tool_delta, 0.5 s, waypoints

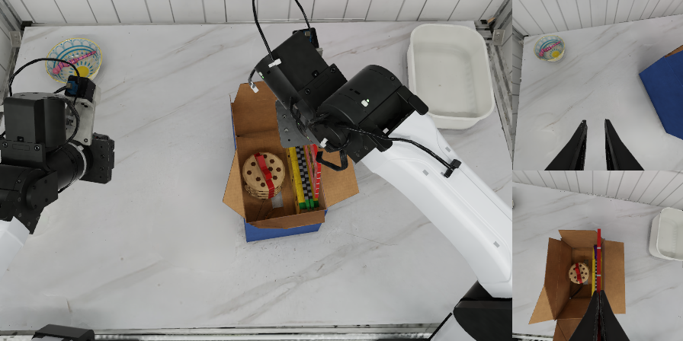R 79 579 345, -1 84 54, 99 -7 13, 4. L -253 646 330, 11 77 63, 99 -1 -17, 25. Camera 846, 0 91 40, 100 0 0

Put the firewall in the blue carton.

R505487508506509504496 L500500500500500500501
